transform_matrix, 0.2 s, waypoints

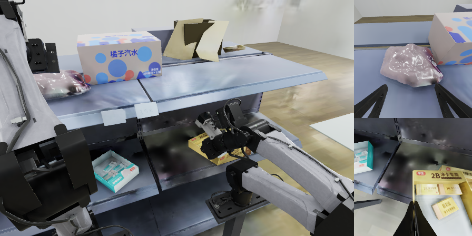R 170 -180 111, 69 21 -70, 29 -96 -1, 4. L 271 268 433, 85 0 -52, -2 -100 -2, 92. Camera -312 118 583, 79 -32 -52, -37 -93 0
right matrix: 0.669 0.289 0.685 0.170 0.194 -0.957 0.214 -0.180 0.718 -0.010 -0.696 0.111; gripper: 0.004
left matrix: 0.522 -0.019 0.853 0.271 -0.030 -1.000 -0.004 0.268 0.853 -0.024 -0.522 0.433; gripper: 0.092

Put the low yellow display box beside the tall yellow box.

right matrix: 0.571 0.161 0.805 0.202 0.106 -0.987 0.122 -0.164 0.814 0.015 -0.580 0.132; gripper: 0.002
left matrix: 0.521 -0.020 0.853 0.271 -0.030 -1.000 -0.004 0.268 0.853 -0.024 -0.521 0.433
